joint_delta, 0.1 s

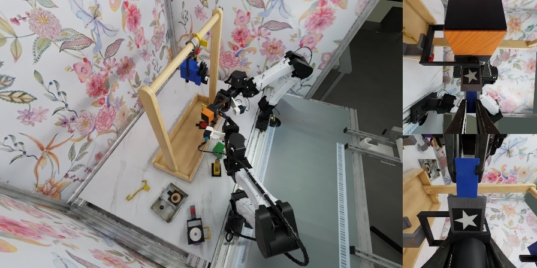R joints 28 69 29 39 -43 -90, 254 -39 260, 32 95 -2, 3 1 100, 46. L joints -54 55 23 32 11 -93, 175 4 261, 41 -91 -2, 4 0 100, 15. Camera 92 508 883, 22 -52 -83, -92 -38 -1

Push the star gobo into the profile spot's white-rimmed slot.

R500500501497497500486 L494476481503494503485
